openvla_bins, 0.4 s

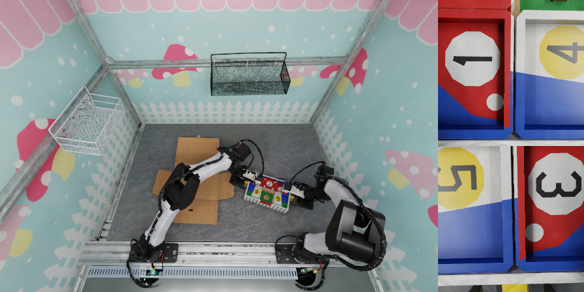R 359 256 861, -34 44 83, 35 -76 55, 43. L 126 187 912, 41 64 65, -34 76 -55, 45. Camera 881, -1 -59 -80

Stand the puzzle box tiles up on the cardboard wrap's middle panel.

128 128 128 128 128 128 119 129 128 127 127 130 128 120
